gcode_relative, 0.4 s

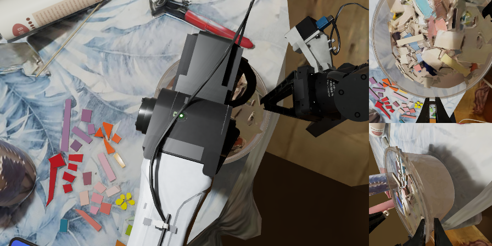R 146 -137 75, 56 52 -65, -47 -45 -76, 13. L 199 -17 122, 7 -11 -99, -98 -19 -4, 9. Camera 136 70 807, 12 -13 -98, -76 -66 0

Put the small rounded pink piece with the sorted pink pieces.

T1 G91 G1 X0.0 Y0.0 Z0.0 A0.0 B0.0 C0.0 S8.9
T2 G91 G1 X9.4 Y42.1 Z2.4 A0.4 B0.8 C5.9 S4.6
